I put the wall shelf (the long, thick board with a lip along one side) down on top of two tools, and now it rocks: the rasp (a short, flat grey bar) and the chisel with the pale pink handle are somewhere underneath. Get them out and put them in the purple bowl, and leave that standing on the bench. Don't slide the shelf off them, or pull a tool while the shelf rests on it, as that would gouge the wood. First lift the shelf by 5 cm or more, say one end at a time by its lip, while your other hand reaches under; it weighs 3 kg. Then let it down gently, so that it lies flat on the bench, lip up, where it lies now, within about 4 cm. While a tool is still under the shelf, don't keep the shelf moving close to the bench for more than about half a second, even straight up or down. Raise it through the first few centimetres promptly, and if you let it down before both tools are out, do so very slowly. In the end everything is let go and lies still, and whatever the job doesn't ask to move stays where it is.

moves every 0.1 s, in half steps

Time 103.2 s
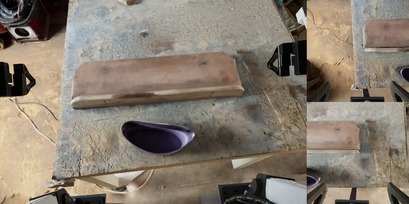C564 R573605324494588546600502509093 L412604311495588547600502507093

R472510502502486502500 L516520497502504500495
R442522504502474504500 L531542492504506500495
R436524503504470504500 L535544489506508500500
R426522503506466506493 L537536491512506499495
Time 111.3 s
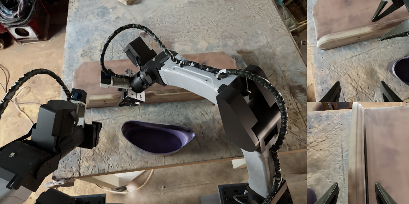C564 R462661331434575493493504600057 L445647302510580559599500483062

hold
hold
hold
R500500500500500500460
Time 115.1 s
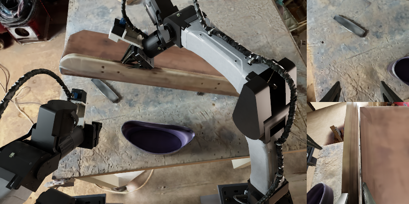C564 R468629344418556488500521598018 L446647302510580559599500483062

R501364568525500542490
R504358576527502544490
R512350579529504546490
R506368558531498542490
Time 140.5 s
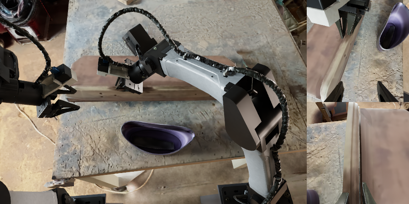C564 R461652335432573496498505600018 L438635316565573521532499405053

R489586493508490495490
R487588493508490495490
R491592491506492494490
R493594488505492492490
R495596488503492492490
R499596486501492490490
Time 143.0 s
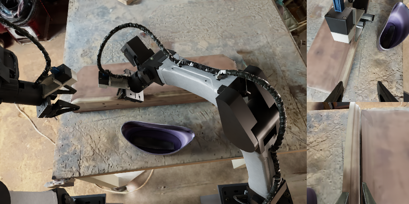C564 R462660330435576493492502600018 L438635316565573521532499405053

R543582457476502476490
R545586453474502474490
R548584450474502470490
R545576459476502472490
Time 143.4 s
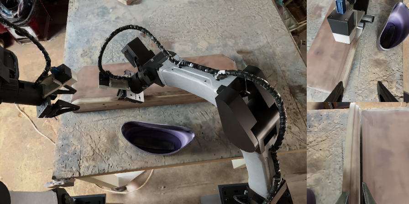C564 R461661330435576493492502600018 L438635316565573521532499405053

R542572465478504474490
R542572465478504474490
R542572465478504474490
R542572465478504474490
R542572465478504474490
R542572465478504474490
R542570465478504474490
R542572465478504474490
R542570465478504474490
R541562453474500474490
R540556443470498474490
R540556443470498474490
R540556445472498474490
R540556445472498474490
R540556445472498474490
R540556445472498474490
R540556445472498474490
R540556445472498474490
R540556445472498474490
R540554445472498476490
R540554447472498476490
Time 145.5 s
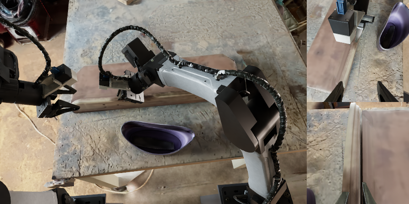C564 R461661330435575493491501600018 L438635316565573521532499405053

R540552447472498476490
R540552449472498476490
R537548451474498476490
R531520460479500482536
R524492468483502487536
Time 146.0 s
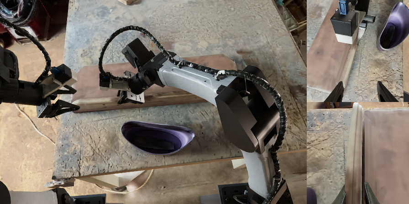C564 R462661327435575489487503599039 L438635316565573521532499405053

R517464481489506491528
R519434513498520494500
R516404523504526500500
R516378531508530505500
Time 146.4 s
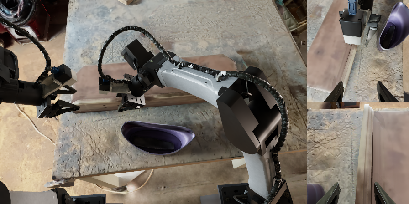C564 R462658325435575487485504599054 L438635316565573521532499405053

R542380527508542503500
R572404523504554500500
R590446527499562490500
R603474537495568484505
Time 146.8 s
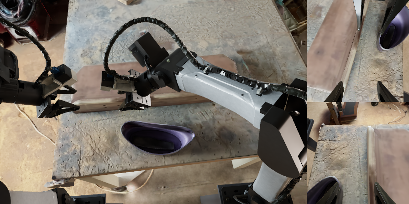C564 R467643318430571492491502600055 L438635316565573521532499405053

R606482546497574484505
R608482552499574484500
R612474552501576486500
R610468552503578488500
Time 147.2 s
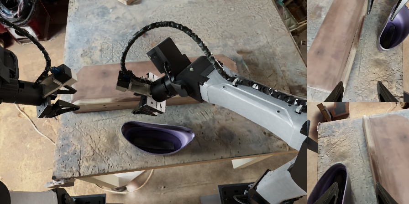C564 R479641316431573502508504600058 L438635316565573521532499405053

R608474550501576486500
R608482550501576486500 L529502506500502500500
R610492550501576486500 L559504512500506500500
R618502543497578486500 L584506518500508500500
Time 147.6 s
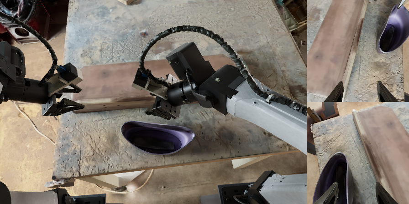C564 R491638314434574514525504597058 L443635317565573519529499404053

R596500547499568486500 L561506512
R594500547501568488500 L555508514498498500500
R600508545499570488500 L559508516498498500500
R617516537499576486500 L578510518500502500500
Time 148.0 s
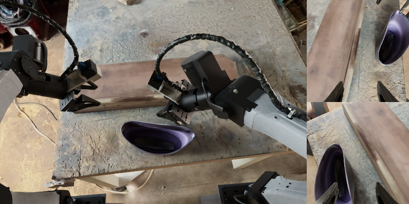C564 R500639313438575522539505592058 L454635319566573516525499403053

R597506543501568488500 L561510514
R597502543501568490500 L557512518498498500500
R605508540501570490500 L562516522498498500500
R621514535499576488500 L578518524498502500500
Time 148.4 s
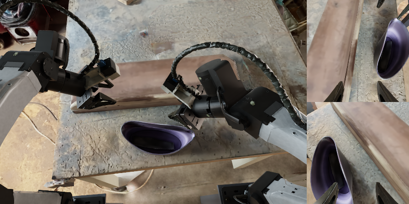C564 R509641311443576531552505585058 L466636320567573513521498402053

R601506537501566490500 L560514520
R601504535501566490500 L556508526500498500500
R609510532499570488500 L562502531504498500500
R622516525499574488500 L579502536504502500500
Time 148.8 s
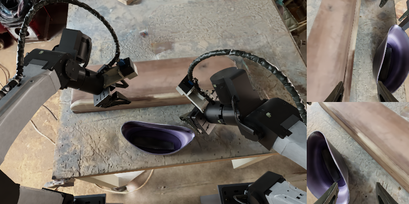C564 R518643310448577538563505577058 L476638322567574509518495402053

R604508528499566488500 L564500529
R606508526499568488500 L562500531504500498500
R612510524499570488500 L567498533506500498500
R626516519499576488500 L581498538506502498500
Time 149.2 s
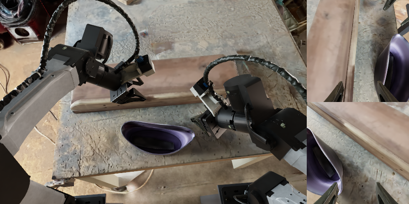C564 R527644309455577544573505568058 L487639324567574506515495401053

R608510520499566490500 L566498529506502500500
R608510518499566490500 L564502529506500500500
R613512516499568488500 L566504531506500500500
R629514511499574488500 L583506536506502498500
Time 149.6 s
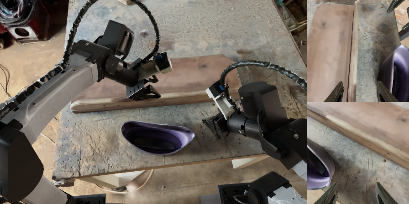C564 R536646308462578550582505556058 L498640327567574504512495401053

R609508512499566488500 L566506527
R585504516499554488500 L564510527
R563502517499546490500 L566512529504500498500
R557500518499542490500 L579512536506500498500
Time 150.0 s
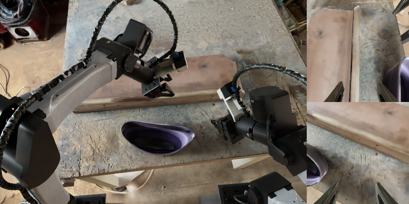C564 R541647308466578553587504549058 L508643330567574502510494401053

R555500518499542490500 L568512527506502498500
R558498520499542490500 L556512520
R552496520501538490500 L546508523506498498500
R544494519503532492500 L546504527508498495500
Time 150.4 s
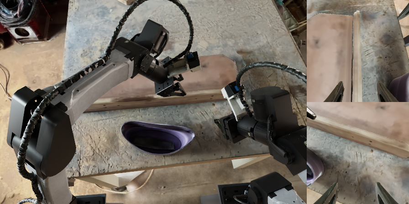C564 R545648308472580554591504542058 L516646331567574501508494400053

R531492516504524494500 L544506523506498498500
R523490514506518494500 L538508519
R517490511506512496500 L531504518506498498500
R511492507504506496500 L529504516506500498500
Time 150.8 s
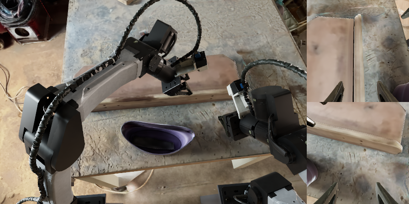C564 R548647309479580557594501533058 L521647332567574501508494400053

R504496504 L527504516506500498500
R500496502 L529504516506500498500
L527506514
L523504514
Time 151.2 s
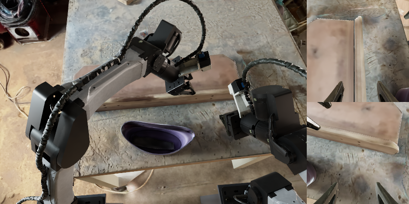C564 R548647310480579558595500532058 L523648333567574500507494400053

L517502513506498498500
L513498513506498498500
L511498511506498498500
L511498511506498496500
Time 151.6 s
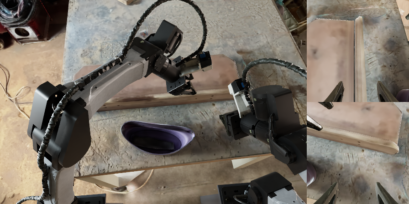C564 R548647310480579558595500532058 L524648333567574501507494400053

L511498511506500496500
L511498509
L506502506
L504502502
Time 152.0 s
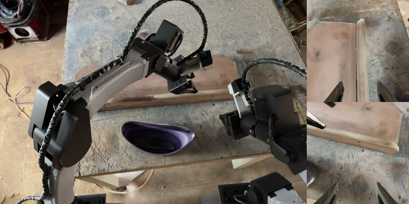C564 R548647310480579558595500532058 L525648335568573502507496400053

hold
hold
hold
hold
L505522492500498502500
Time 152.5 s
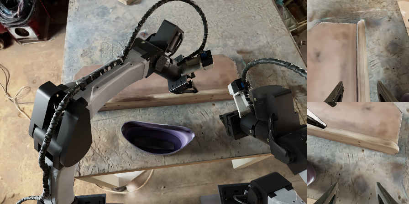C564 R548647310480579558595500533058 L525648335569573503507497400053

L509540487
L511554481500496502500
L507556481
L503536492502496502500
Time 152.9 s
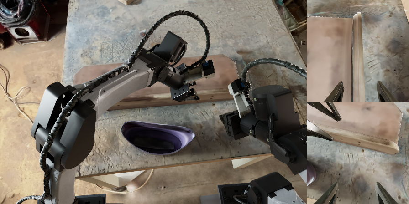C564 R548647310480579558595500533058 L527655332567574502508496400053

L502524502
L500522504
L498530500
L496534498
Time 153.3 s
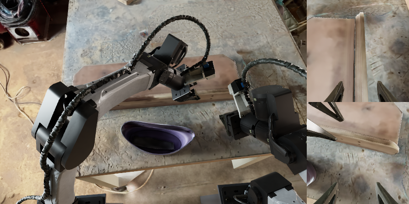C564 R548647310480579558595500533058 L528657333568573505509499400053

L496536496
L494538494
L494538494
L494532494
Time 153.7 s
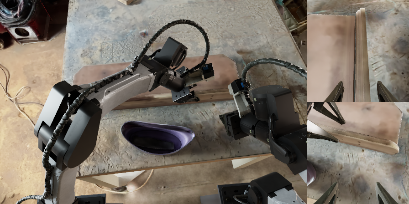C564 R548647310480579558595500533058 L528660333568573505509499400053

L494524494
L494520494
L493518492
L493518492
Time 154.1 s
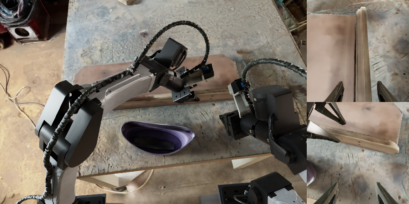C564 R548647310480579558595500533058 L529660333568573506509499400053

L491518493
L493516492
L496510496
L498506498
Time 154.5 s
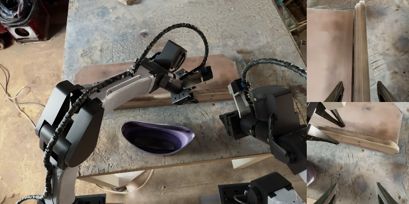C564 R548647310480579558595500533058 L528662333568574505509498400053

hold
hold
L500500500500500500460
L500498500500500500460
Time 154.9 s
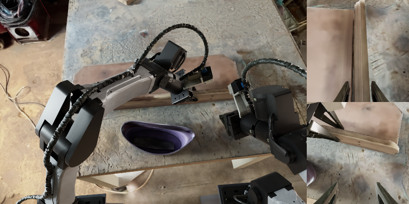C564 R548647310480579558595500533058 L528663333567574505509499400027

L500498500500500500465
L500498496498500500482
L500498496496500500482
L500498496496500500482
L506478506502500494490
L515456517507500489490
L515456517507500489490
L515456517507500489490
L515456517507500489490
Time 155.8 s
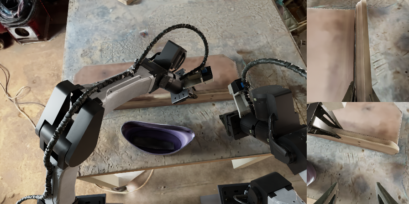C564 R548647310480579558595500533058 L528663333567574506509500400019

L515456517507500489490
L515458515507500489490
L515462515507500491490
L515462515507500491490
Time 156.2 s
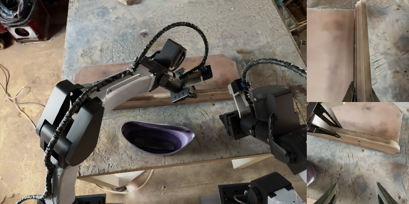C564 R548647310480579558595500533058 L527662333567574505508499400018

L515462515507498489490
L515462513507498489490
L515464513507498489490
L513464513507498489490
L515464513507498489490
L513464513507498489490
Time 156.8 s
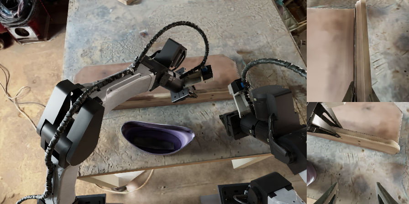C564 R548647310480579558595500533058 L527662333567574504508499400018

L513466513507498489490
L513468511507500491490
L511470511507500491490
L511470509507500491490
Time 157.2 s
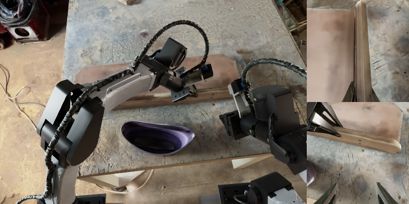C564 R548647310480579558595500533058 L528661334567574505509498400018

L511472509507500491490
L509474509507502491490
L505470510508500493490
L499468510506500494490
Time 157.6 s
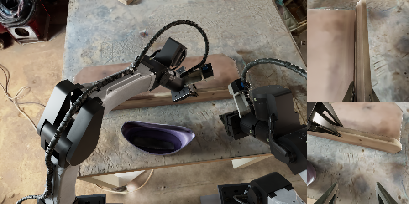C564 R548647310480579558595500533058 L528661334568574505510498400018

L503464508507502491490
L509462507507502491490
L509462507507502491490
L507462510507502491490
L507462510507502491490
L507462510507502491490
L507462510507502491490
L507462508507502491490
L507462508507502491490
L506466506509504491490
L506466506509504491490
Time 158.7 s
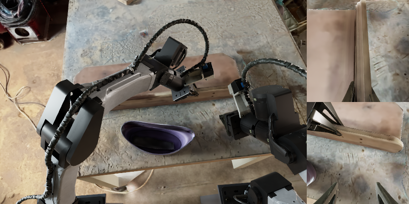C564 R548647310480579558595500533058 L528661334568573506511498401018

L506468504510504493490
L508470503508504493490
L501422510509506481490
L491374517508506471490
L484332521507506461490
L485352519509506465490
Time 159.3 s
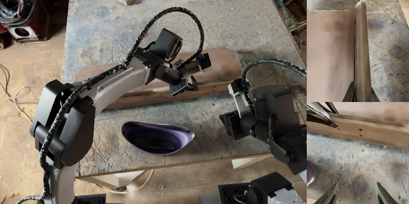C564 R548647310480579558595500533058 L527650336574567504511493401018

L484342523511508463490
L487352541513508465490
L486354559516508467490
L489360565520504466490
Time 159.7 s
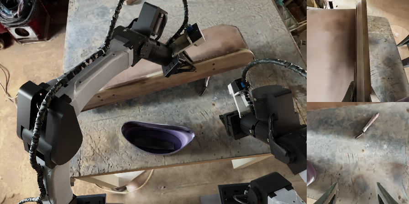C564 R548647310480579558595500533058 L522631343582556505516486402019

L491376573524502466490
L496400577526502466490
L496414579526502468490
L498422578528502468490
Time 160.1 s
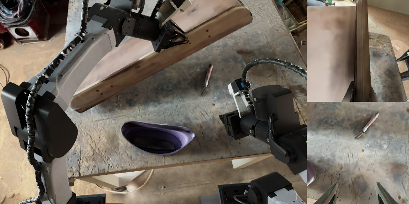C564 R548647310480579558595500533058 L516614354588546514525482405019

L498422578530502468490
L492416585532502468490
L489408591534500465490
L501420592538498469490
